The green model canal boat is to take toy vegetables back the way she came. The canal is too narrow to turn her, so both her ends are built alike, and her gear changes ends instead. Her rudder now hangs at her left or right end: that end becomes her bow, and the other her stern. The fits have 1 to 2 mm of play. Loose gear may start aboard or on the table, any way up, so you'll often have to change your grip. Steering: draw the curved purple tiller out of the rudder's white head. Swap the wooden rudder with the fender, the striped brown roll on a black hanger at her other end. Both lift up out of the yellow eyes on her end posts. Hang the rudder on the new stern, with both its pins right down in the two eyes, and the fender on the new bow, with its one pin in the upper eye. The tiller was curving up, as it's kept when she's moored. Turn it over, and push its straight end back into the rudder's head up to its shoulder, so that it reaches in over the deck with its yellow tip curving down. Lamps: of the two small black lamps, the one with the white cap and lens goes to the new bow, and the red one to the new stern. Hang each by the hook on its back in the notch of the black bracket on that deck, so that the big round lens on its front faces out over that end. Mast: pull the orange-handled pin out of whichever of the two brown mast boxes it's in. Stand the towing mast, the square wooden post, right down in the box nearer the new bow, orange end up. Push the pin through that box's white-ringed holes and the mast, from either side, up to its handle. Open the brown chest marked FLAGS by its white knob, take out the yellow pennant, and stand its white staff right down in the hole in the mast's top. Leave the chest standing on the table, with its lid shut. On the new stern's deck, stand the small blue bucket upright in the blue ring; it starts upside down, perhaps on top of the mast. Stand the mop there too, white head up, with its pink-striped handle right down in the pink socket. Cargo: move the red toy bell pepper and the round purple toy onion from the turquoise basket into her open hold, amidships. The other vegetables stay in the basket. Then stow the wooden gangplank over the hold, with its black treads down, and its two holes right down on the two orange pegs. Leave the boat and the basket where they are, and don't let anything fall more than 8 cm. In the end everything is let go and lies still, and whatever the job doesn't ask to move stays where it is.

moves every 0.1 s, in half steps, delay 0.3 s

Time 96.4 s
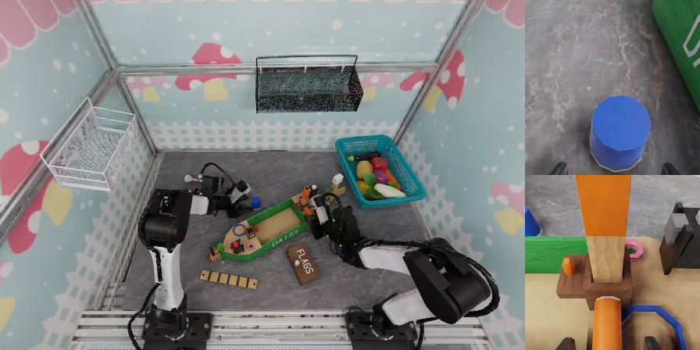C551 R543702367456548576587499550040 L488716386581551529535497407054

L495472492
L500474493
L503476495
L502474497
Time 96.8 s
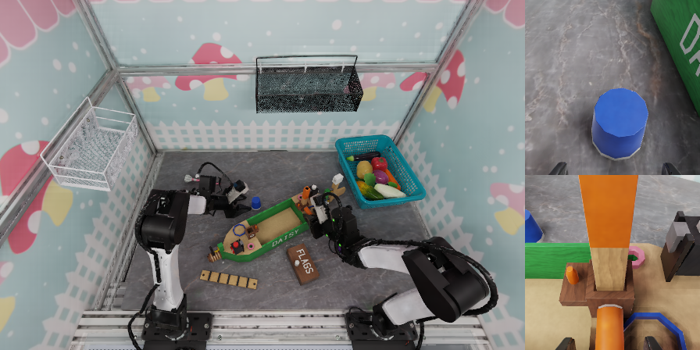C551 R543701368456547577586499550040 L486715385581551529535496407054

L502474497506502499500
L501478498
L501486498
hold
